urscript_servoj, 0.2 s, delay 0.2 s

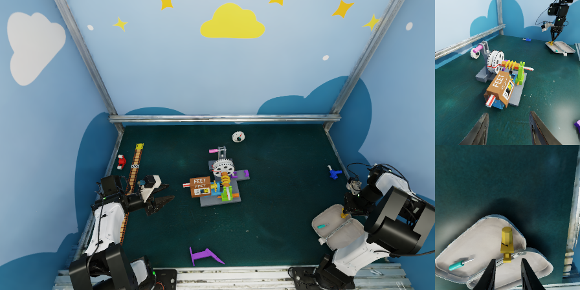R joints -33 97 61 -56 -1 -25, 221 -472 60, -3 3 -100, -22 -98 -2, 30. L joints 23 69 38 -37 72 70, 255 237 185, 45 -85 -28, -88 -47 -1, 47. Camera -112 78 906, 63 -3 -78, -2 -100 2
servoj([-0.5802, 1.6878, 1.0697, -0.9859, -0.0092, -0.4370]) # right
rq_move(170) # right
servoj([0.3977, 1.2034, 0.6695, -0.6545, 1.2597, 1.2250]) # left
rq_move(123) # left

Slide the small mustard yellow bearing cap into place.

servoj([-0.5819, 1.6876, 1.0415, -0.9574, -0.0115, -0.4475]) # right
rq_move(168) # right
rq_move(127) # left
